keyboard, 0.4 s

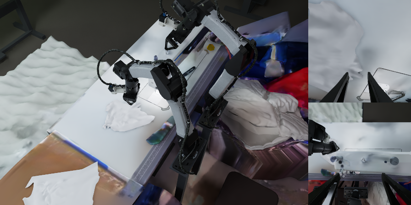R 82 788 956, -42 88 24, 51 1 86, 93. L -113 1058 833, -6 99 9, 20 -8 98, 42. Camera 1097, 0 79 61, 100 0 0

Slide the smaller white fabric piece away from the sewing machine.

L> f10 x1
